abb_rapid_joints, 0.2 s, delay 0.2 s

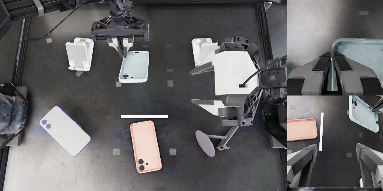R joints 8 -27 23 -19 55 7, 0 -105 315, 15 66 -73, 97 4 23, 50. L joints 32 26 -6 -19 81 -52, 170 60 107, -37 -4 -93, -2 -100 5, 2. Camera -160 -7 805, 28 1 -96, 0 -100 -1
T_ROB_R: MoveAbsJ [8.2,-27.3,22.9,-18.8,54.7,7.1], vmax, fine, tool0;
T_ROB_R: g_MoveTo 50.3;
T_ROB_L: MoveAbsJ [31.6,25.6,-6.0,-19.5,80.9,-51.8], vmax, fine, tool0;
T_ROB_L: g_MoveTo 2.0;

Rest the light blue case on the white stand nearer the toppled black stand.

T_ROB_R: MoveAbsJ [11.7,-17.9,9.8,-22.2,70.6,7.6], vmax, fine, tool0;
T_ROB_R: g_MoveTo 50.0;
T_ROB_L: MoveAbsJ [29.7,27.5,-8.5,-30.7,85.6,-55.0], vmax, fine, tool0;
T_ROB_L: g_MoveTo 0.0;
